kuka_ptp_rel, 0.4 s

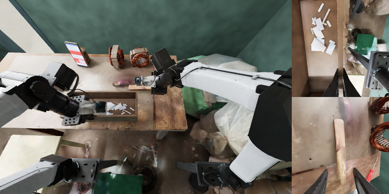R joints 36 114 82 -30 -2 -57, 381 -22 59, 34 30 -89, 93 0 36, 60. L joints -10 72 54 -69 14 76, 192 233 112, 2 -26 -97, -100 -5 0, 8. Camera 53 9 563, 46 1 -89, 2 -100 0

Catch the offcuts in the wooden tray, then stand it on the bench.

R: PTP_REL {A1 -4.39, A2 -2.13, A3 4.62, A4 -10.07, A5 -7.48, A6 -2.60}
R: GRIP(59.7)
L: PTP_REL {A1 12.61, A2 4.33, A3 0.44, A4 -0.82, A5 0.19, A6 13.40}
L: GRIP(0.0)
